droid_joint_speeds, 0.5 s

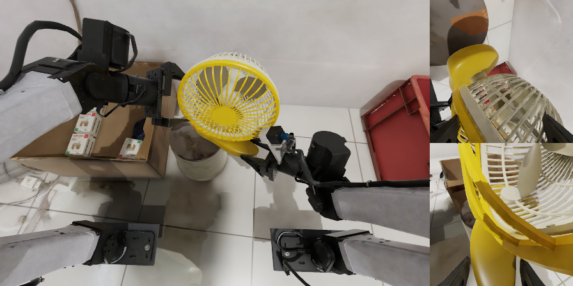R joints 11 85 8 49 -46 -18, 250 -84 239, 46 83 -32, 87 -50 -5, 54. L joints -12 84 61 -32 40 -98, 331 82 345, 31 -72 -62, 86 -6 50, 89. Camera 49 -1 724, 41 2 -91, 3 -100 -1

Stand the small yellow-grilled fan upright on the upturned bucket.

[0.36, 0.22, 0.13, 0.15, 0.21, 0.10, 0.83, 0.32, -0.19, -0.16, -0.15, 0.10, 0.21, 0.03]
